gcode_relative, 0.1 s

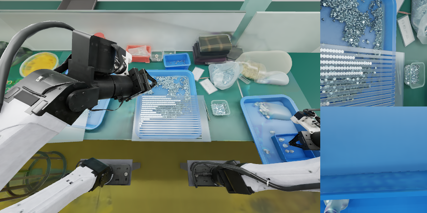R 125 -563 31, 1 2 -100, 0 -100 -2, 5. L 278 52 225, 48 -55 -68, 3 -77 64, 62. Camera 52 2 559, 41 1 -91, 1 -100 0

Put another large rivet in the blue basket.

T1 G91 G1 X-0.2 Y-0.3 Z0.5 A0.0 B-0.1 C0.0 S22.1
T2 G91 G1 X0.0 Y0.0 Z0.0 A0.0 B0.0 C0.0 S61.9
